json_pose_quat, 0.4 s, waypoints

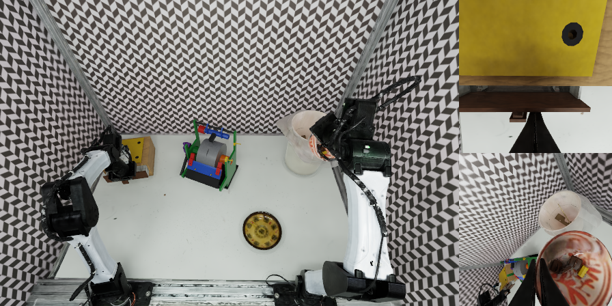R 375 -325 418, 84 1 -54, -39 -67 -63, 6. L 420 376 78, 24 3 -97, 17 -98 2, 0. Camera -103 -68 887, 63 2 -78, 1 -100 -1
{"right": {"position": [0.375, -0.325, 0.418], "rotation": [0.200, -0.803, 0.353, -0.436], "gripper": 0.006}, "left": {"position": [0.420, 0.376, 0.078], "rotation": [0.002, -0.989, -0.088, -0.123], "gripper": 0.000}}

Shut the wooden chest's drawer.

{"right": {"position": [0.378, -0.320, 0.435], "rotation": [0.225, -0.790, 0.330, -0.465], "gripper": 0.000}, "left": {"position": [0.431, 0.375, 0.073], "rotation": [0.010, -0.988, -0.083, -0.130]}}
